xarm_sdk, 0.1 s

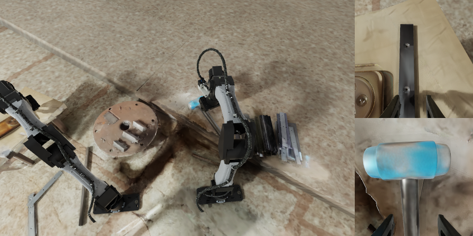R 374 -222 168, 28 10 -96, 36 -93 1, 52. L 414 616 212, 50 40 -77, 63 -78 0, 32. Camera -182 -45 940, 55 -3 -84, -8 -100 -2
right.set_servo_cartesian([373.8, -221.8, 168.1, 179.7, -17.1, 21.0])
right.set_gripper_position(477)
left.set_servo_cartesian([414.2, 615.9, 212.3, 179.7, -40.0, 38.9])
left.set_gripper_position(295)

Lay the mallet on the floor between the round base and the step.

right.set_servo_cartesian([377.4, -215.9, 173.9, 180.3, -18.3, 22.8])
right.set_gripper_position(473)
left.set_servo_cartesian([395.2, 606.4, 262.5, 180.1, -44.2, 39.2])
left.set_gripper_position(288)
